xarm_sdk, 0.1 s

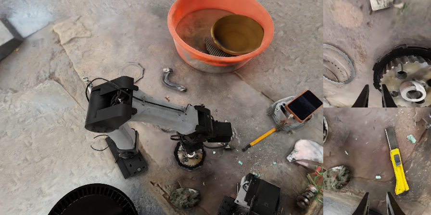R 183 -119 115, 14 8 -99, 51 -86 0, 27. L 203 146 56, 4 17 -98, -13 -98 -18, 21. Camera 14 3 793, 22 37 -90, 86 -52 0
right.set_servo_cartesian([183.1, -118.6, 115.3, -180.0, -9.3, 30.5])
right.set_gripper_position(246)
left.set_servo_cartesian([202.9, 145.9, 56.2, -169.9, -0.7, -7.7])
left.set_gripper_position(186)

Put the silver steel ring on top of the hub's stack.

right.set_servo_cartesian([183.1, -118.5, 115.4, -180.0, -9.3, 30.5])
right.set_gripper_position(253)
left.set_servo_cartesian([202.7, 147.3, 83.2, -170.0, -1.0, -7.3])
left.set_gripper_position(253)
